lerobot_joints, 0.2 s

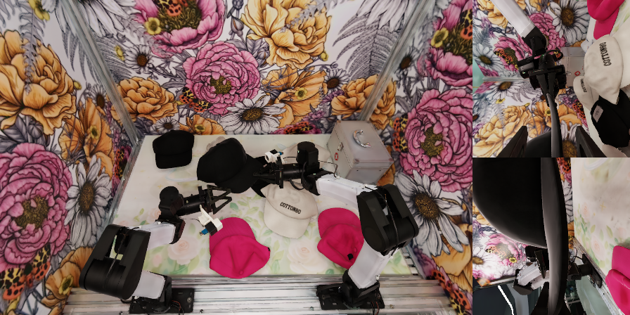R joints 19 101 61 21 -70 81, 343 -16 213, -1 99 -12, -16 -12 -98, 5. L joints -13 82 22 65 63 87, 267 88 203, 24 -97 4, 2 -3 -100, 49. Camera -133 58 866, 65 0 -76, -2 -100 -1
{"right_j1.pos": 19.2, "right_j2.pos": 101.0, "right_j3.pos": 60.6, "right_j4.pos": 20.8, "right_j5.pos": -70.4, "right_j6.pos": 80.5, "right_grip.pos": 6, "left_j1.pos": -12.6, "left_j2.pos": 82.3, "left_j3.pos": 22.3, "left_j4.pos": 64.9, "left_j5.pos": 63.2, "left_j6.pos": 86.7, "left_grip.pos": 53}

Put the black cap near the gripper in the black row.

{"right_j1.pos": 19.2, "right_j2.pos": 101.0, "right_j3.pos": 60.6, "right_j4.pos": 20.8, "right_j5.pos": -70.4, "right_j6.pos": 80.5, "right_grip.pos": 0, "left_j1.pos": -15.1, "left_j2.pos": 84.6, "left_j3.pos": 24.9, "left_j4.pos": 63.0, "left_j5.pos": 58.6, "left_j6.pos": 88.3, "left_grip.pos": 53}
